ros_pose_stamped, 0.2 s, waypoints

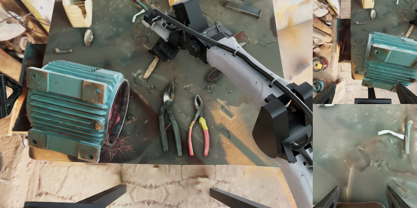R 548 72 27, 39 59 -71, 87 -49 6, 71. L 278 354 306, 46 1 -89, -1 -100 -2, 92. Camera 155 52 658, 28 3 -96, 2 -100 -2
right_pose: {position: {x: 0.5483, y: 0.0718, z: 0.0265}, orientation: {x: -0.793, y: -0.475, z: -0.343, w: 0.167}}
right_gripper: {position: 0.0710}
left_pose: {position: {x: 0.2785, y: 0.3544, z: 0.3057}, orientation: {x: -0.971, y: 0.005, z: -0.237, w: 0.007}}
left_gripper: {position: 0.0918}

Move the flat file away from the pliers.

right_pose: {position: {x: 0.5459, y: 0.0614, z: 0.0199}, orientation: {x: -0.785, y: -0.499, z: -0.326, w: 0.170}}
right_gripper: {position: 0.0701}
left_pose: {position: {x: 0.2786, y: 0.3544, z: 0.3058}, orientation: {x: -0.971, y: 0.005, z: -0.238, w: 0.007}}
